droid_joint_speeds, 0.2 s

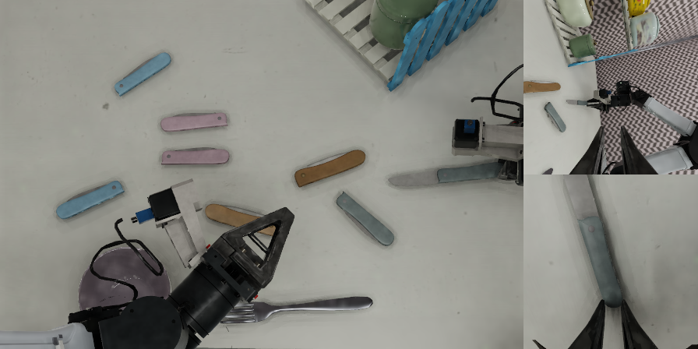R joints -10 99 58 -46 -11 -91, 293 -316 19, 5 19 -98, 99 -12 3, 19. L joints -74 86 15 70 -32 -78, 181 -15 163, 73 -68 -1, -13 -16 98, 20. Camera -2 -3 853, 32 1 -95, 1 -100 -1

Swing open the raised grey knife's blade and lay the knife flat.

[0.00, 0.00, 0.00, 0.00, 0.00, 0.00, 1.00, -0.01, 0.02, 0.01, 0.01, -0.04, 0.03, 0.79]
